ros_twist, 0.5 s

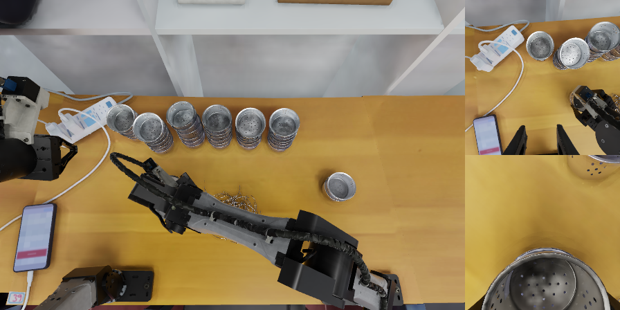R 236 180 33, 36 31 -88, 65 -76 0, 76. L 256 321 296, 49 -2 -87, -6 -100 -1, 33. Camera 99 11 699, 35 0 -94, 1 -100 0

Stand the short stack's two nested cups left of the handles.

right_twist: {linear: {x: -0.001, y: 0.000, z: 0.000}, angular: {x: 0.00, y: 0.00, z: 0.00}}
right_gripper: {position: 0.070}
left_twist: {linear: {x: 0.000, y: 0.000, z: 0.000}, angular: {x: 0.00, y: 0.00, z: 0.00}}
left_gripper: {position: 0.034}
